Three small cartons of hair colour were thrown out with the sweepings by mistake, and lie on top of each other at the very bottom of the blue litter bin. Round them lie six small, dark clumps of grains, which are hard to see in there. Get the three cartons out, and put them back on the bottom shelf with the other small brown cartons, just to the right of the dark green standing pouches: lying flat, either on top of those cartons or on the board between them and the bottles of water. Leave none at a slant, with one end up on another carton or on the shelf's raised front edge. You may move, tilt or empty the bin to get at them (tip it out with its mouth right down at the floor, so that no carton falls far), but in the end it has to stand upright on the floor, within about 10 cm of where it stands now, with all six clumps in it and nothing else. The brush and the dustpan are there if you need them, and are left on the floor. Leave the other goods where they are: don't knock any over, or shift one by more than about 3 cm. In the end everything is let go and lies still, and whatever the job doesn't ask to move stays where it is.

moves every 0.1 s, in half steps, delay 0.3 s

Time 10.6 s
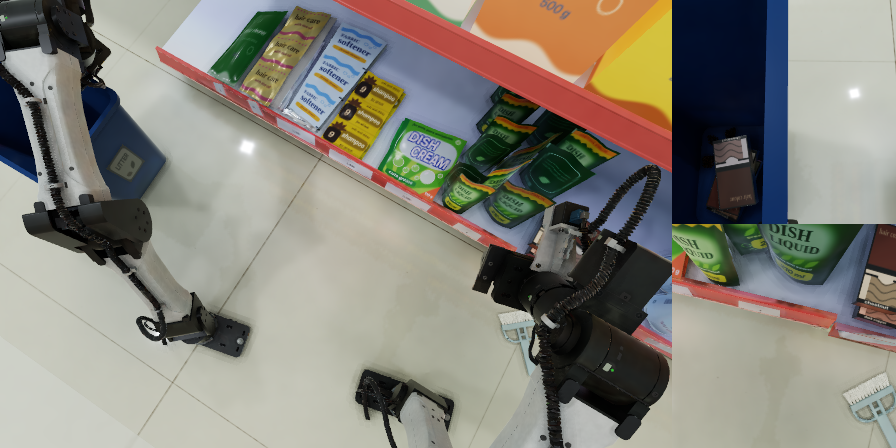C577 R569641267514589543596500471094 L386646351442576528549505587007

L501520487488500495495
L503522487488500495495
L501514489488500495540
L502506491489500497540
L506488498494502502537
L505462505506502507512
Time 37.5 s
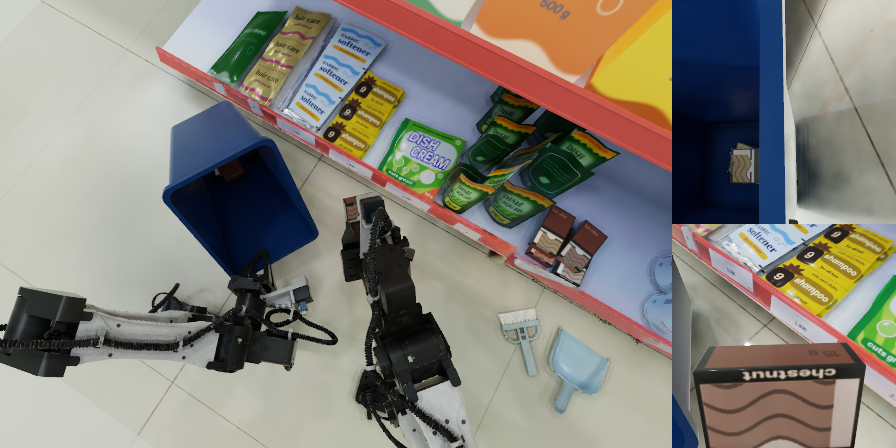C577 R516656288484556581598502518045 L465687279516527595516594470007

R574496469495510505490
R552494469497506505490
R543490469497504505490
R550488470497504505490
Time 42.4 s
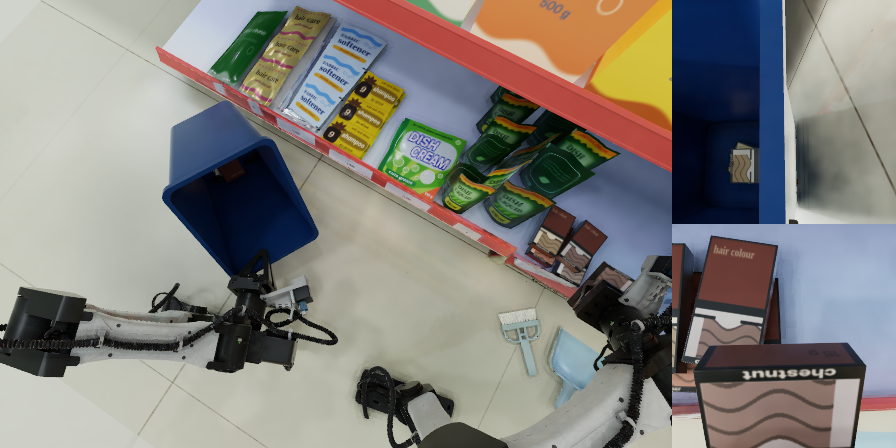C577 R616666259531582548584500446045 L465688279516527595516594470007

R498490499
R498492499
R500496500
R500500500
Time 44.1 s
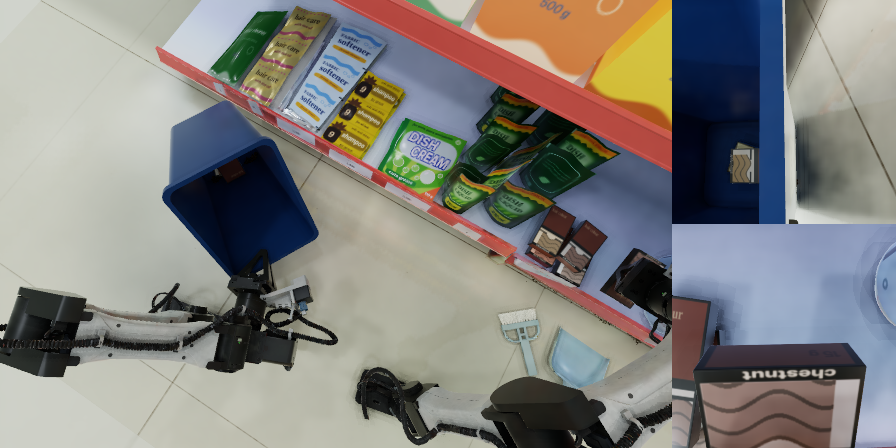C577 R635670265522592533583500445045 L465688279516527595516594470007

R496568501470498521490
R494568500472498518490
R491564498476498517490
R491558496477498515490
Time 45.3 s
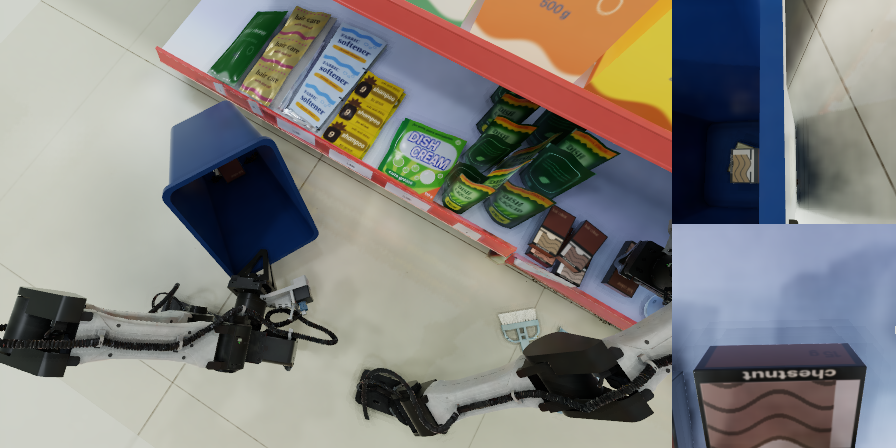C577 R640679270512598518584499446045 L465688279516527595516594470007

R490546492484502511490
R489548491485502513490
R490544492486502510490
R490532494490500509490
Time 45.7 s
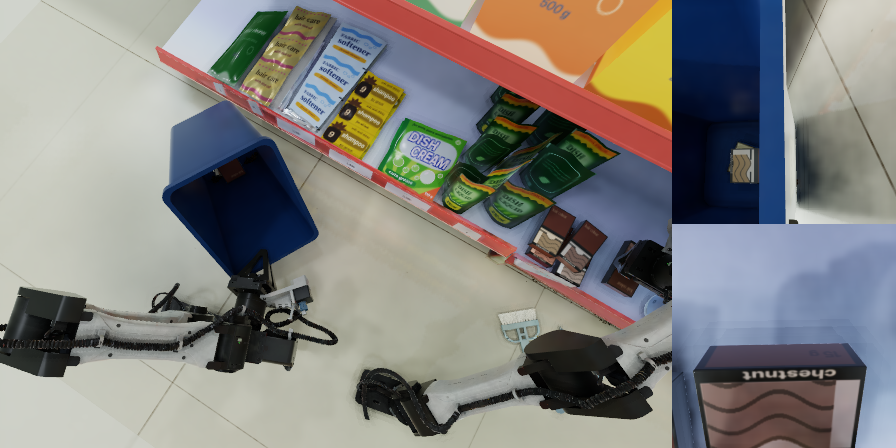C577 R640679269511598517584500446045 L465688279516527595516594470007

R496518493493502506490
R497510490
R500504494
R501498498
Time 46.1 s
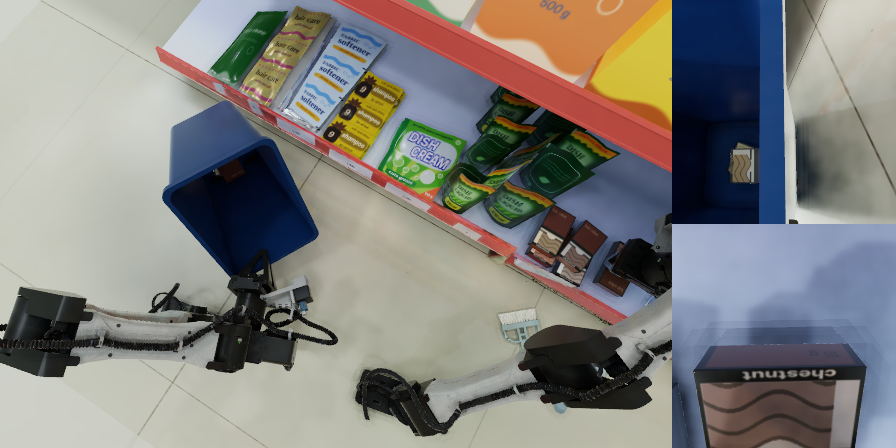C577 R638684270507599512585500447045 L465688279516527595516594470007

R501496498
R502496499
R502496499
R502496499
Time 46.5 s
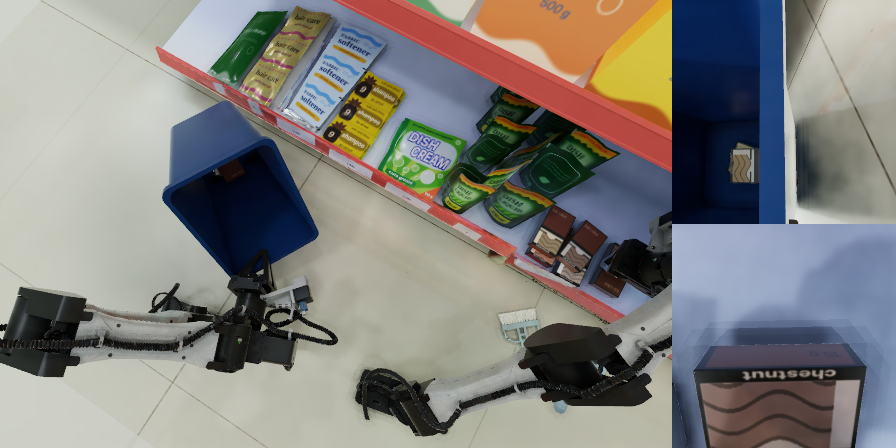C577 R637685270506599511584501446045 L465688279516527595516594470007

R502496499
R502496499
R502496499
R501496498
R502498499
R501498498
R501496498
R501498498
R502498499
R502502499
R502508499
R502508499501500498523
R502504499501500498523
R504496501503500497521
R509488504505500495500
R509486504504500493500
R509486504504500493500
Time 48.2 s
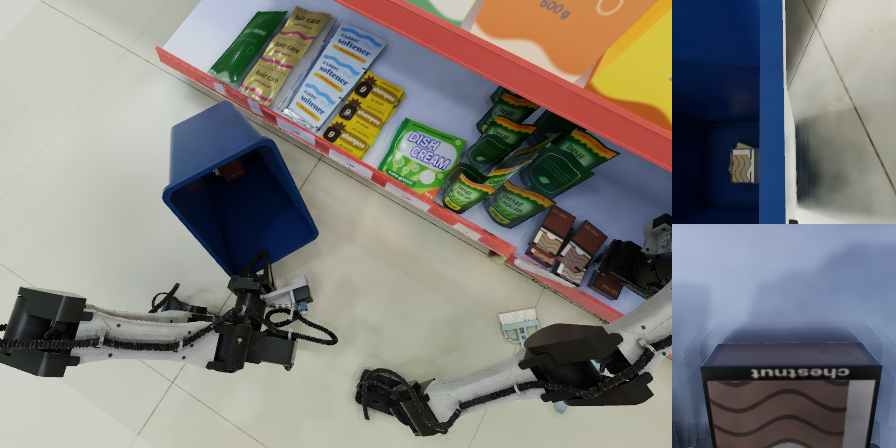C577 R636688269503600509584502446066 L465688279516527595516594470007

R505476496506500492500
R499466490510500491500
R485440477519500484500
R476416471528498480500
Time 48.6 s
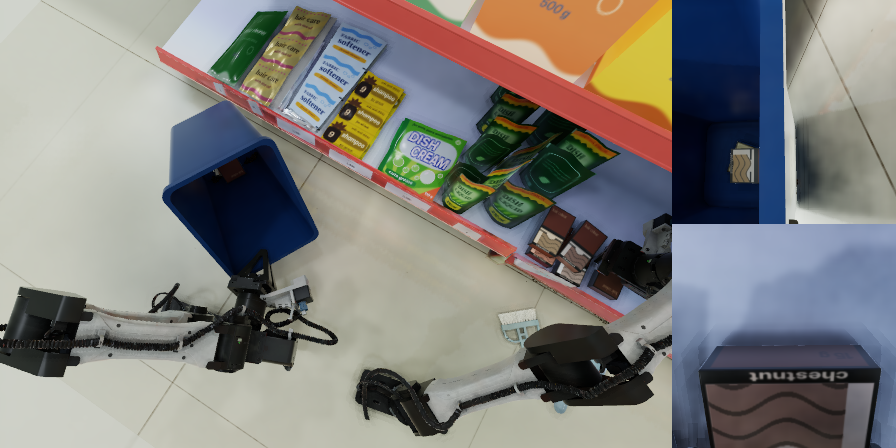C577 R637688269504600509584502446066 L465688279516527595516594470007

R461402478538496473510
R453398494547494466510
R438412507551490465510
R438422515552488463506
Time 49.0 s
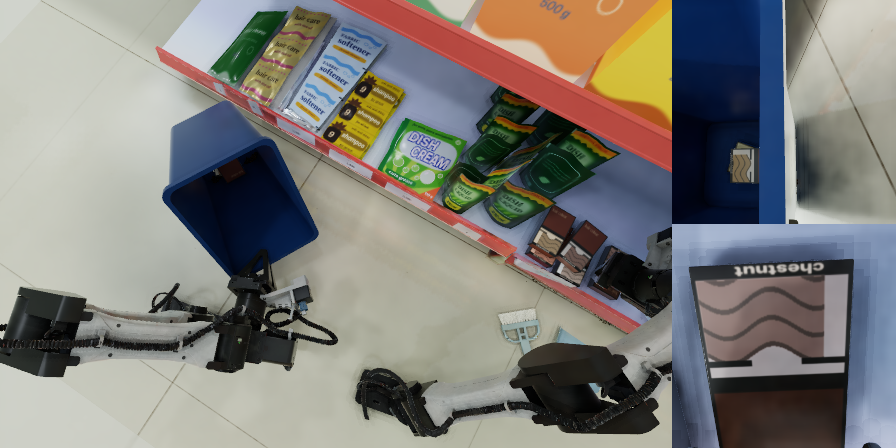C577 R632680260510598515582501442071 L465688279516527595516594470007

R439432525549486468500
R441438535546486471500
R457448541537486477500
R449462549531482483500
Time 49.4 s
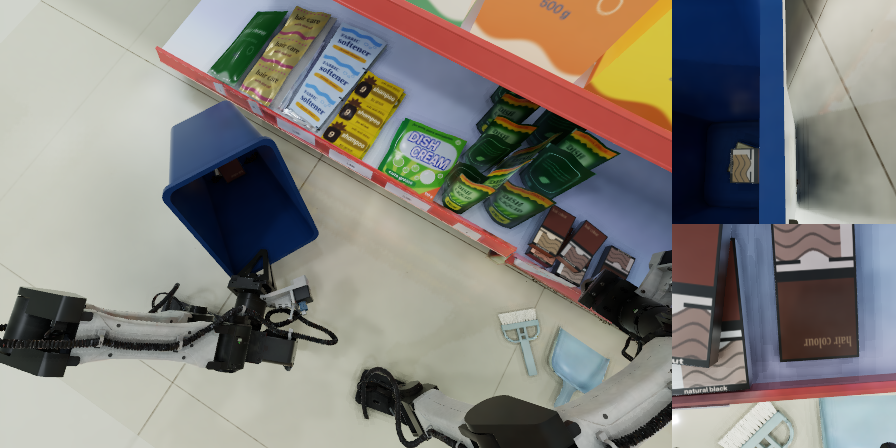C577 R618669255523591534582501443081 L465688279516527595516594470007

R439470556526480489500
R420476564523476494500
R440476554519482495500
R442474551517482495500
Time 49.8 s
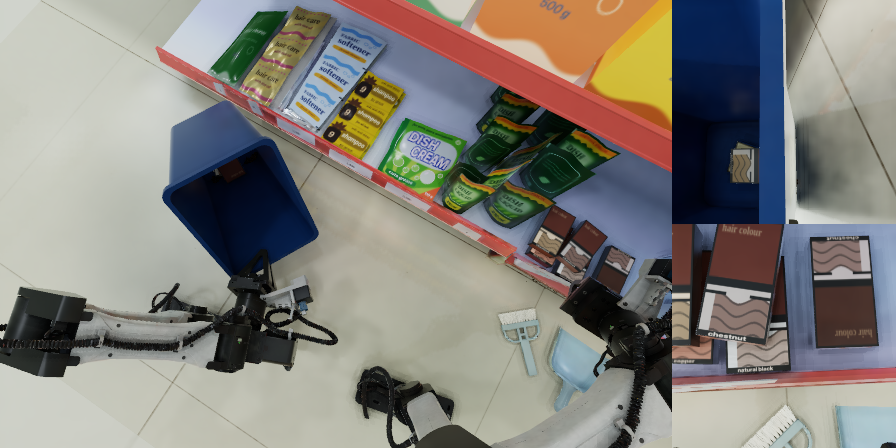C577 R610664257529584546584500446081 L465688279516527595516594470007

R436478553518482497500
R417482558516476498500
R431480550516480498500
R432478548518480497500
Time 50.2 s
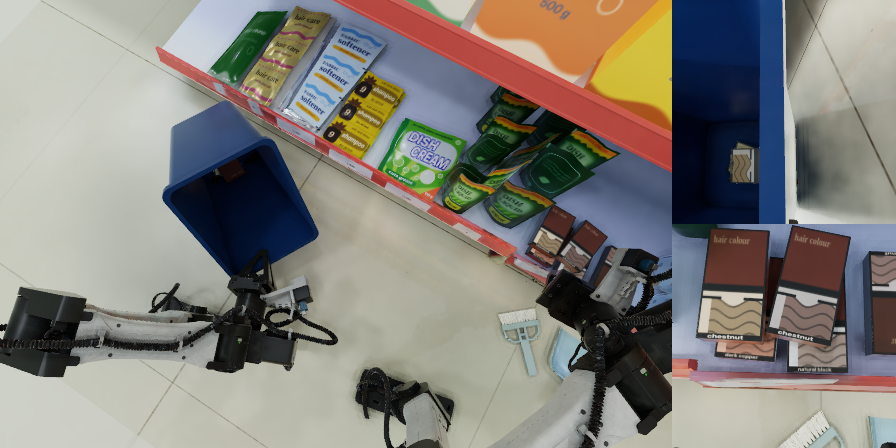C577 R600662262527581552588501453081 L465688279516527595516594470007

R428480547518480499500
R412482551518476499500
R429480544516480500500
R431478542516480500500
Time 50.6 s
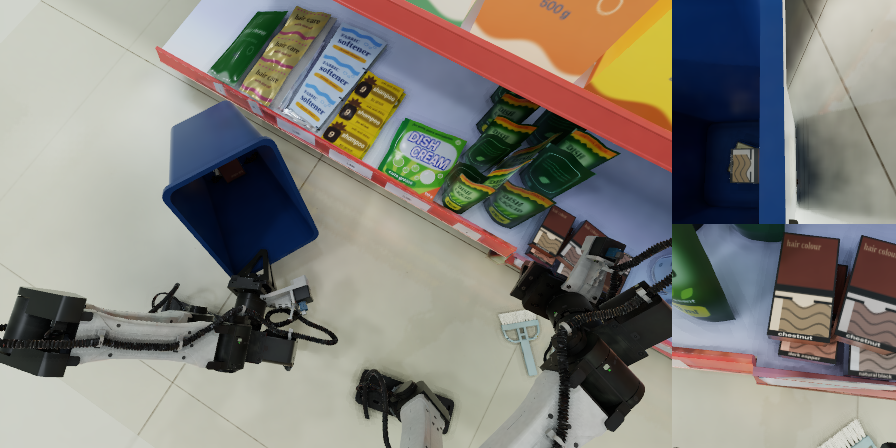C577 R589661267522579557592502461081 L465688279516527595516594470007

R427480543516480500500
R411482545518476499500
R429482536516482498500
R435480535516482498500
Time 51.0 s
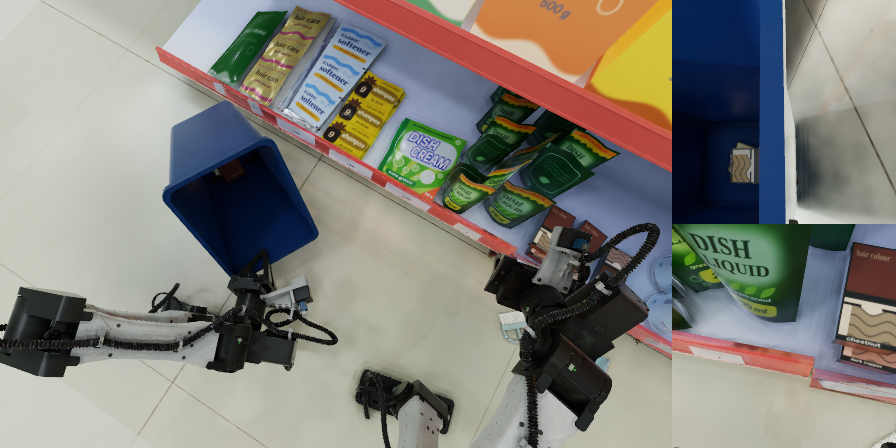C577 R577660271516576563595504470081 L465688279516527595516594470007

R431482536516482498500
R417484537518478497500
R434482531516484498500
R436478530518486497500
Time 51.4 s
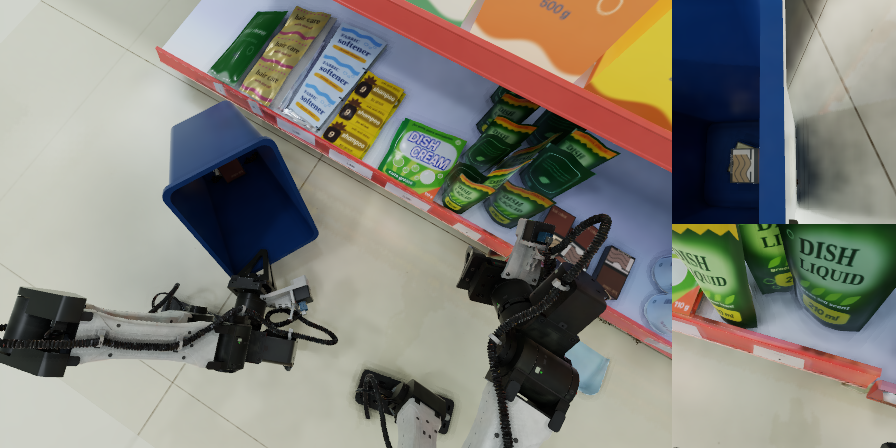C577 R565659274509573568598506481081 L465688279516527595516594470007

R432478533518484497500
R415482536518478497500
R436480530518484497500
R436480530518486497500
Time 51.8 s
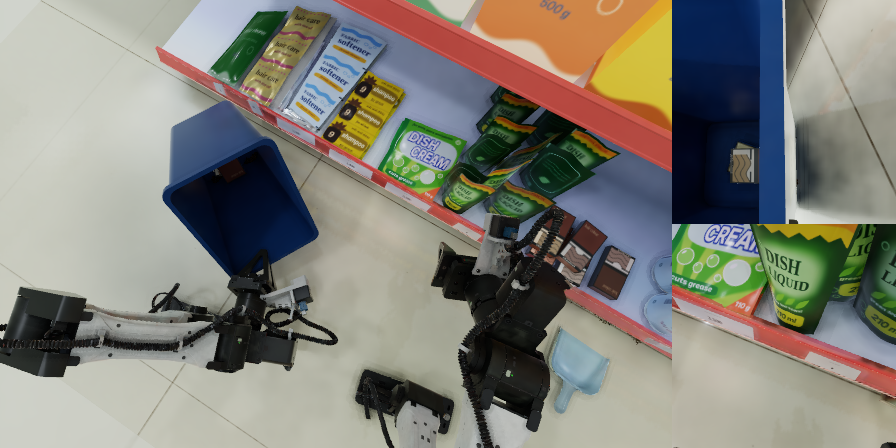C577 R552658277501570571599507491081 L465688279516527595516594470007

R429480530520486497500
R412478533520480499500
R433478529518486499500
R438476530520488499500
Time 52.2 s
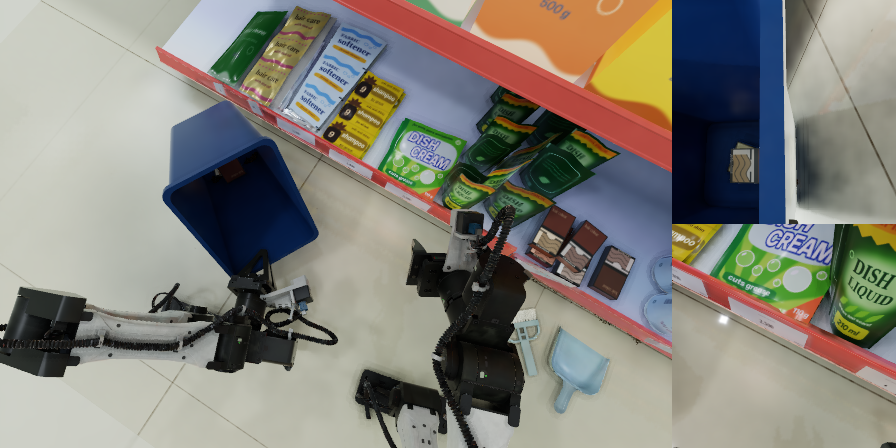C577 R541658279494568573600506502081 L465688279516527595516594470007

R429478530521488500500
R410478529521482500500
R431476527519488501500
R431476527519490501500
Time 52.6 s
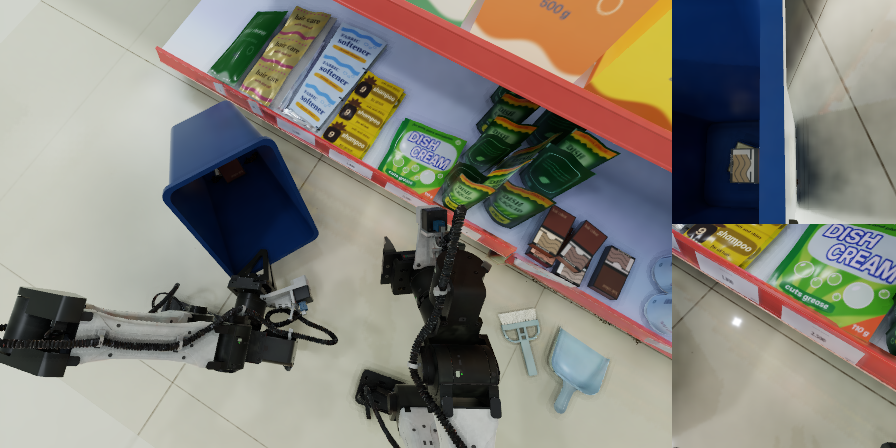C577 R529658281487565575599506513081 L465688279516527595516594470007

R424482527519488501500
R406488526517484502500
R428492526515488502500
R428490524515490502500
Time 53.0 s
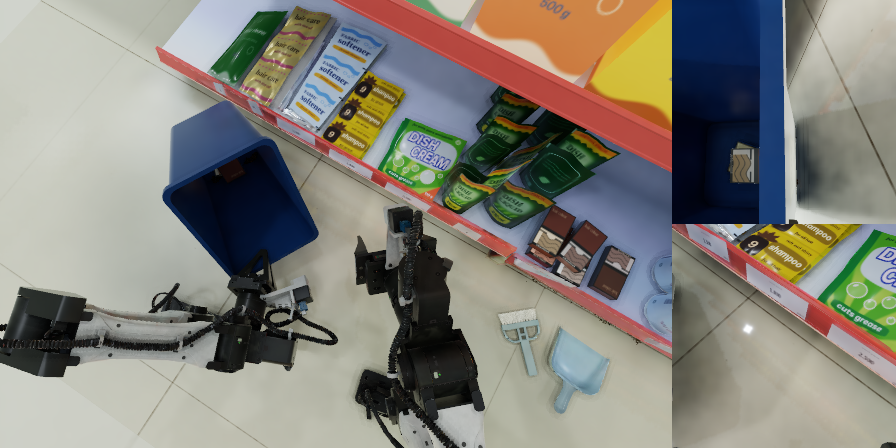C577 R517656282480560577597505522081 L465688279516527595516594470007

R421486522517490502500
R400486519518484503500
R420488520516490504500
R424486519516492504500
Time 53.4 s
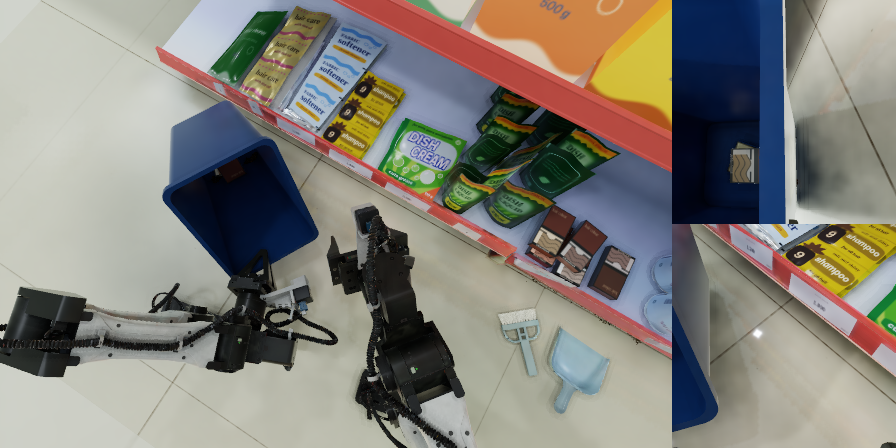C577 R506657283474558577595503530081 L465688279516527595516594470007

R417484515516490504500
R399486509518486503500
R420482512516490506500
R420478512517492508500
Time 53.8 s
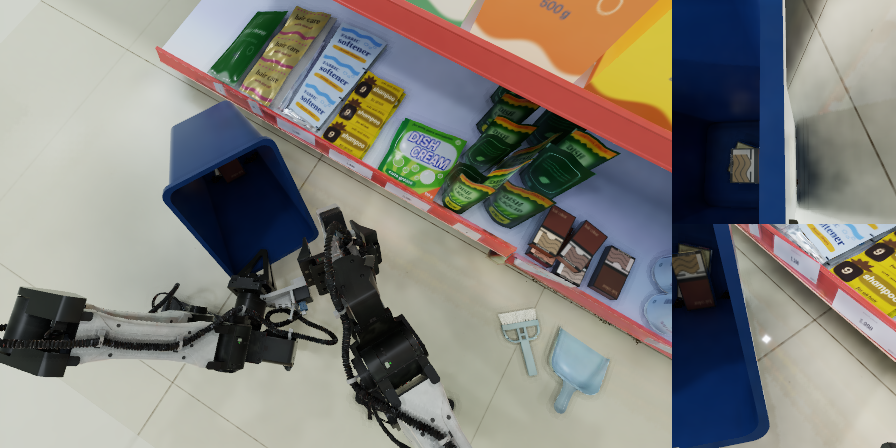C577 R494657283468556577593501538081 L465688279516527595516594470007

R414474511517492508500
R394478507517488508500
R415472509517490508500
R420470526518494512500
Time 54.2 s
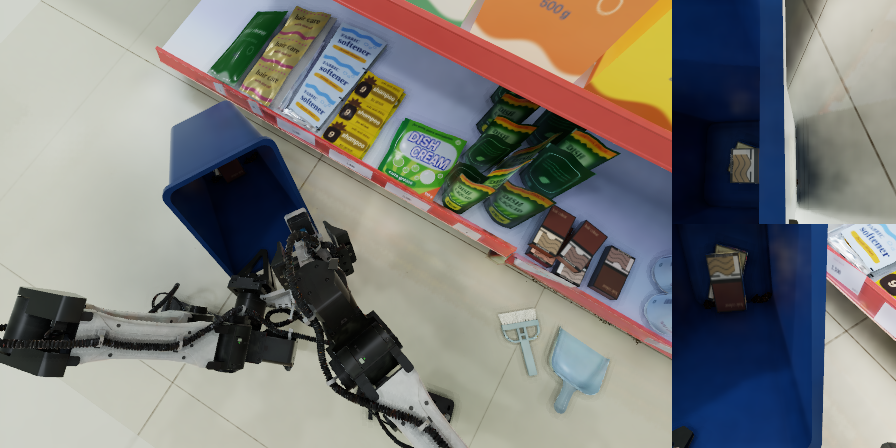C577 R483659282463554576590499544081 L465688279516527595516594470007

R418472541520496513500
R410478543518494512500
R417492554516494512500
R426492564518496514500
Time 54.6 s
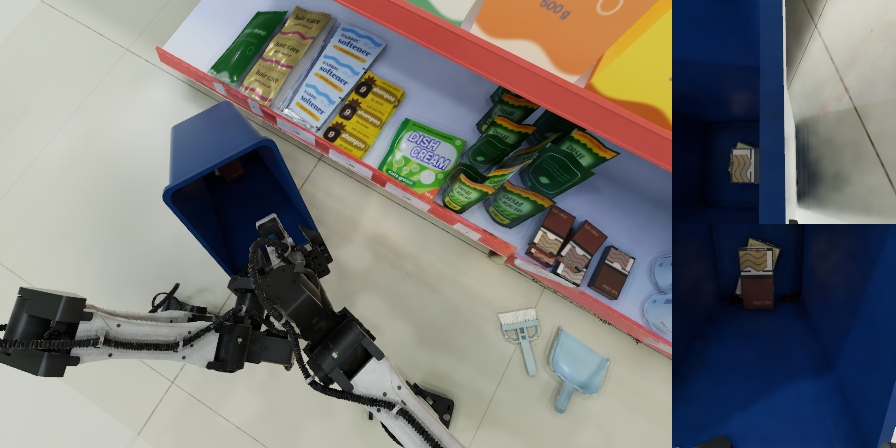C577 R473663283461554574588498548081 L465688279516527595516594470007

R429496574518496514500
R440488560518496512500
R441488564516494512500
R438490567518492514500
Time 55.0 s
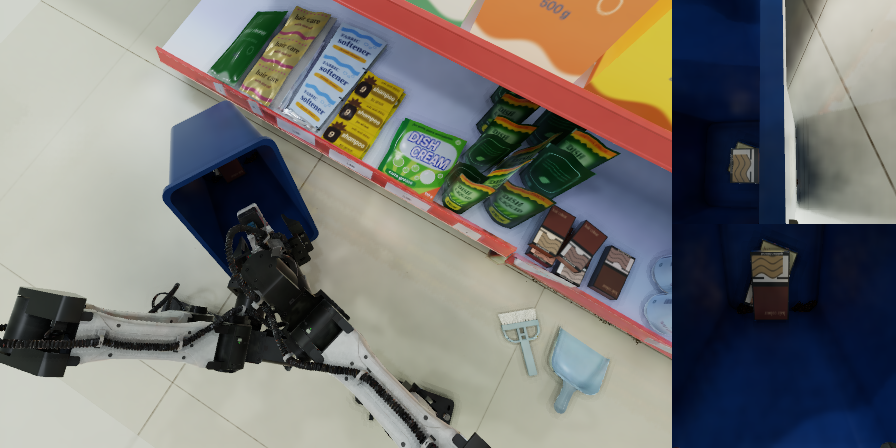C577 R465671290460554574587497549081 L465688279516527595516594470007

R430500577516492512500
R438500561515492510500
R438500561515492508500
R435500566515490510500
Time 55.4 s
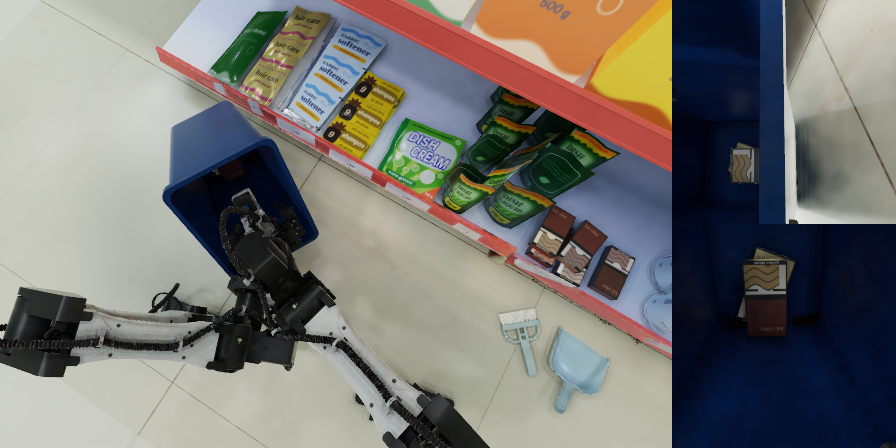C577 R461676299461553575588497547081 L465688279516527595516594470007

R430508577515490510500
R440508560513492509500
R442508553512490507500
R441500550515490508500
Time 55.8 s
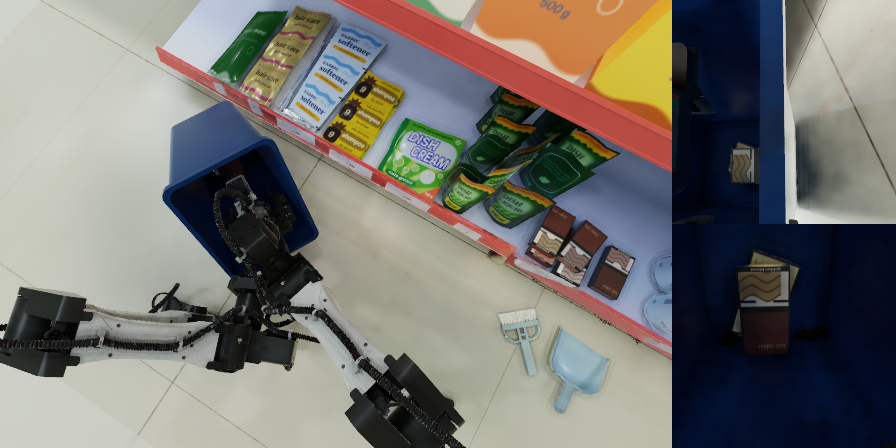C577 R456682307461552576588498547081 L465688279516527595516594470007

R442498553515490508500
R449502547512492507500
R452502538512492507500
R455496533512492507500
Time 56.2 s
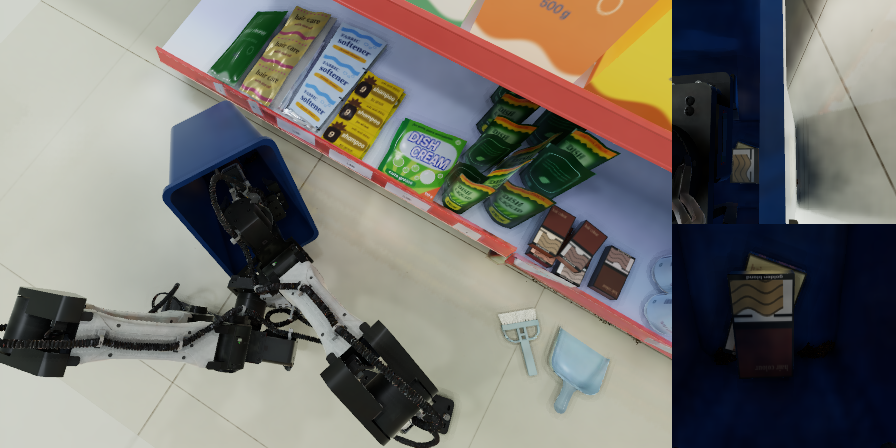C577 R452687314460552576588498548081 L465688279516527595516594470007

R456492529512492507500
R460492528512492505500
R459492526512492505500
R461496525512492505500
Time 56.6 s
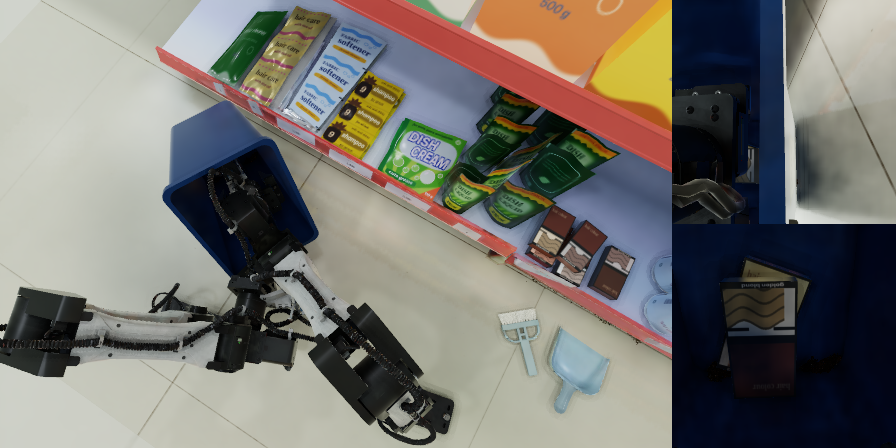C577 R450690318460552576588498548081 L465688279516527595516594470007

R461498525510492506500
R463496523510492506500
R464492518510492506500
R467488515512492505500
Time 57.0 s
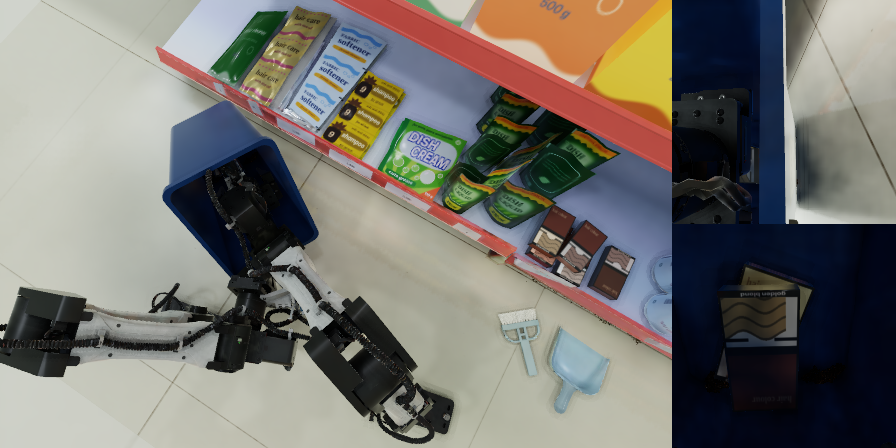C577 R449691320460551576588498548081 L465688279516527595516594470007

R466486513512492505500
R466488513510492506500
R468490511510492506500
R471490508509492504500
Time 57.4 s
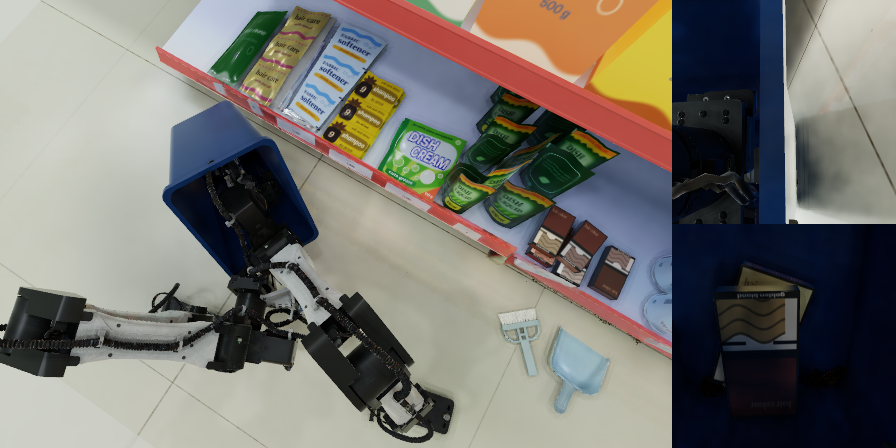C577 R449692321460551576588498548081 L465688279516527595516594470007

R480492501507494502500
R486492502
R492494500
hold
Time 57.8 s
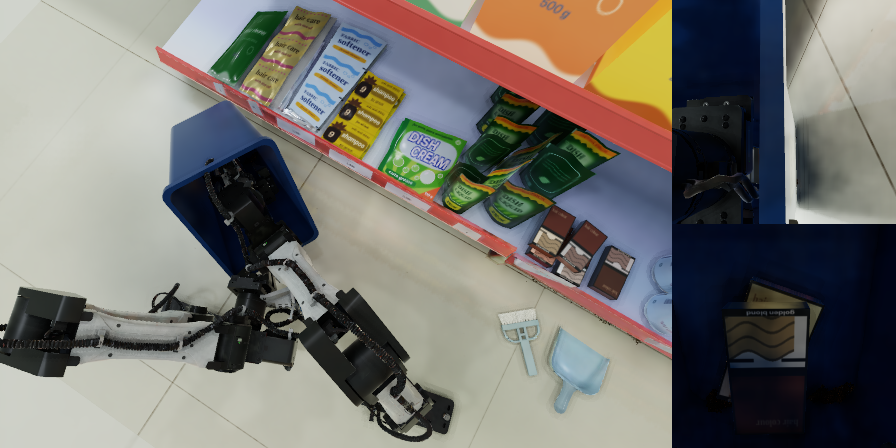C577 R446691323457548577587498550081 L465688279516527595516594470007

R499504496
R499506496
R499506496
R499506496
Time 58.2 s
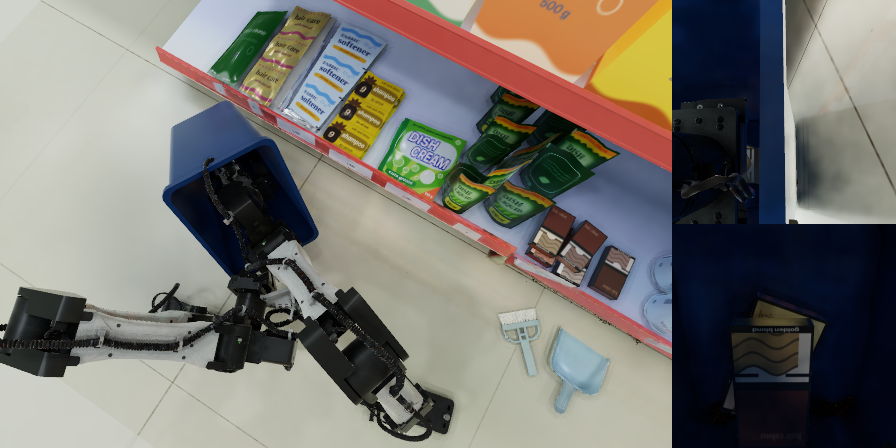C577 R445690323456546577586498550081 L465688279516527595516594470007

R499504496
R499504496
hold
R501504498
hold
R502504499
R502504499
R502504499
hold
R502504499
hold
R486520516498502501500
R468538534
R461546548
R464546551
R474526542
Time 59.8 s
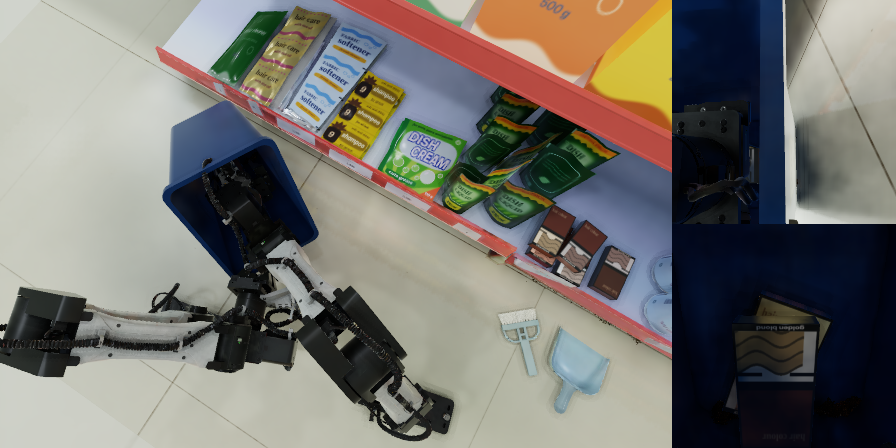C577 R443693325456546577586497551081 L465688279516527595516594470007

R481512536
R492502523
R500496515
R504498507
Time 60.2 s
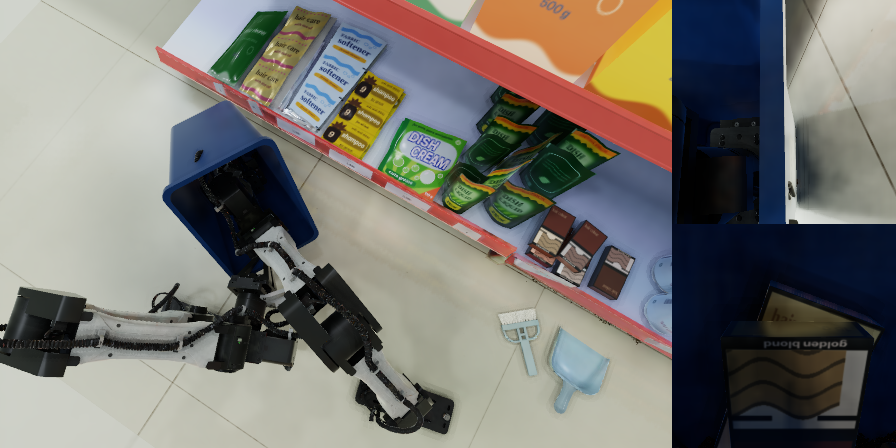C577 R437701332456547577586497551081 L465688279516527595516594470007

R504498507
R504498507496502501460
R504498507496502501460
R503500503496502501460
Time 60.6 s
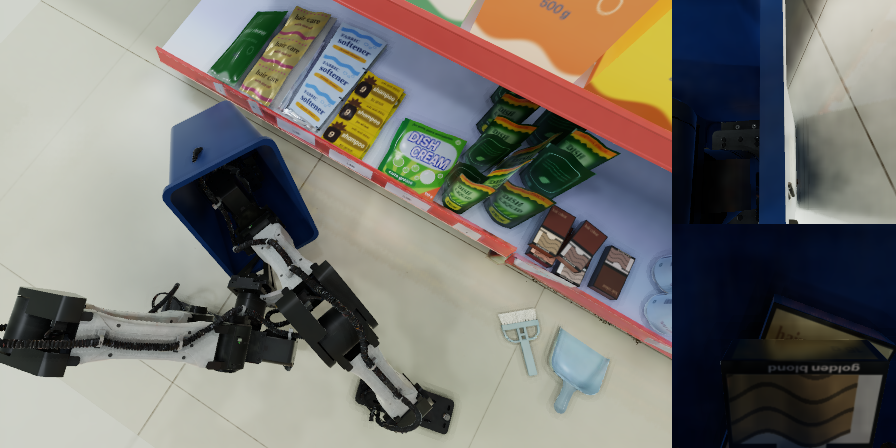C577 R436701333456546577586497551081 L465688279516527595516594470007

R502504501496502501460
R502504501498502501460
R502502501499500502460
R506492492
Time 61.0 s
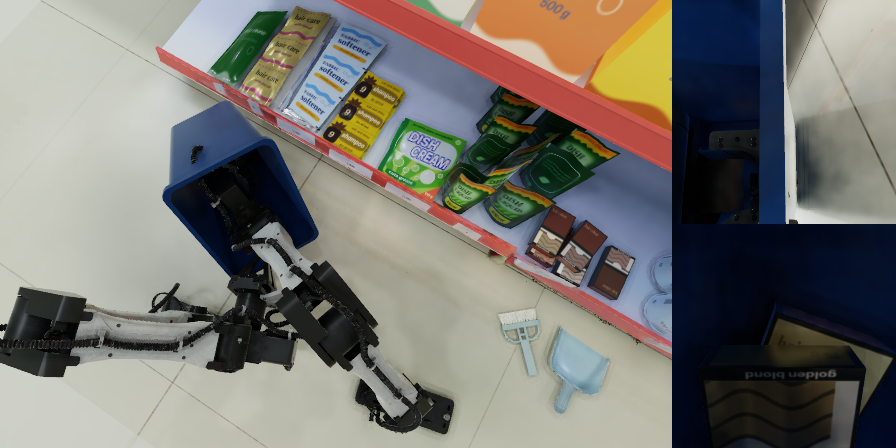C577 R436700333456547577586498551044 L465688279516527595516594470007

R512484484
R527460461
R541438439
R557414412499500498490
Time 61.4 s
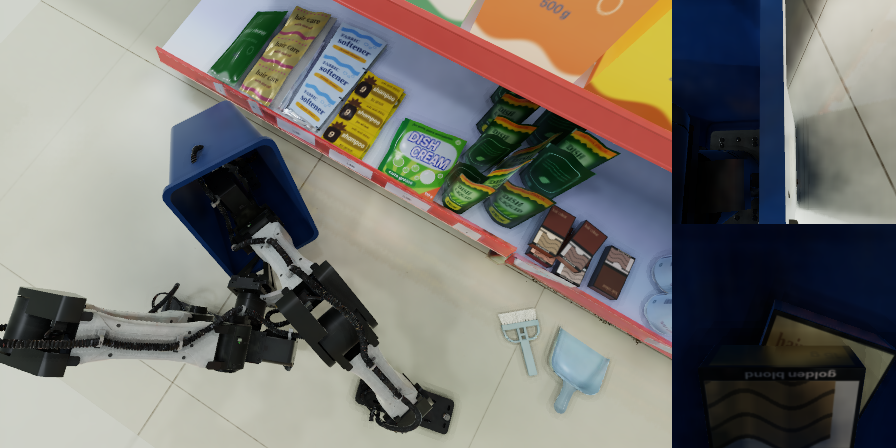C577 R436700333456547577586499550044 L465688279516527595516594470007

R559396399
R564384393
R558376388505500503490
R560376388507502504490
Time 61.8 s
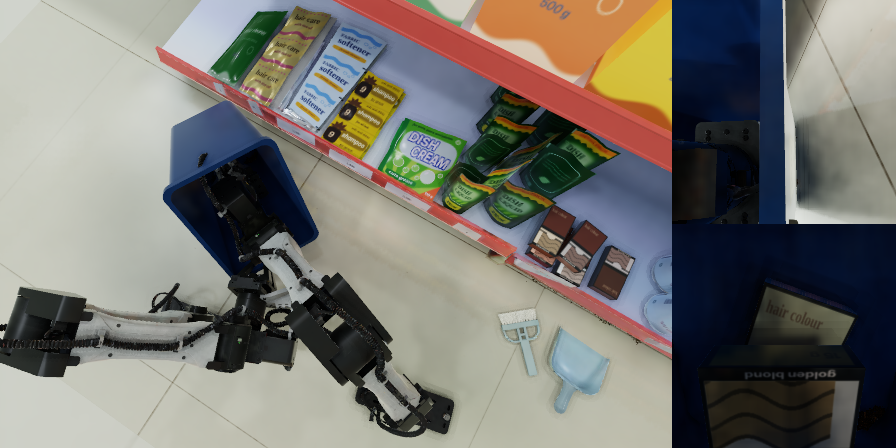C577 R444694323457549575586499550044 L465688279516527595515594470007

R565382389507504502490
R570392387506504500490
R575400388504504499490
R582412392501506498490
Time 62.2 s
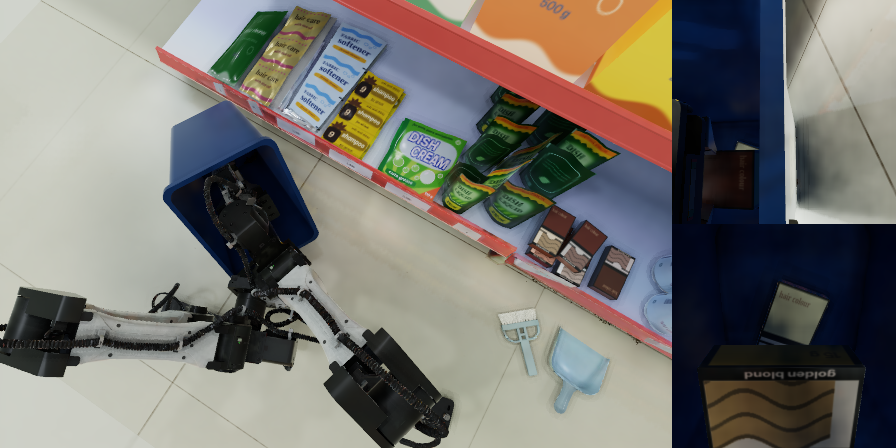C577 R452677307454548575585500552044 L465688279516527595515594470007

R590424398499508496490
R600452427496514495490
R608478449494516493490
R605500469492518492490
